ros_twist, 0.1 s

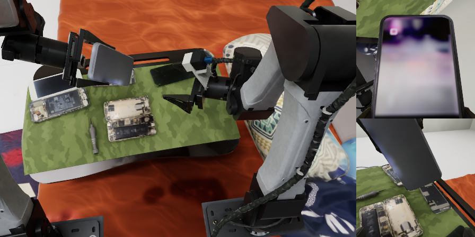R 338 -75 158, 37 91 -19, 93 -37 5, 93. L 363 79 205, -4 -91 -41, 81 -27 52, 80. Camera -14 -4 689, 42 -12 -90, -13 -99 7

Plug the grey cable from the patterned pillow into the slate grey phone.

right_twist: {linear: {x: -0.062, y: -0.270, z: -0.046}, angular: {x: -0.21, y: 0.52, z: -1.05}}
right_gripper: {position: 0.093}
left_twist: {linear: {x: 0.015, y: -0.027, z: 0.008}, angular: {x: 0.11, y: -0.90, z: -0.54}}
left_gripper: {position: 0.039}
